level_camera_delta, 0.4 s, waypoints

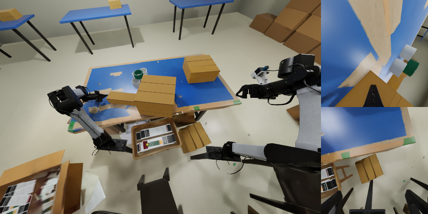R 470 408 322, 2 88 47, 100 1 -7, 95. L -553 675 562, 50 61 61, 10 -74 66, 0. Camera 717, -3 85 52, 100 3 0

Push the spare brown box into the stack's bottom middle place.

R500500500500500500501 L504502475499501500500
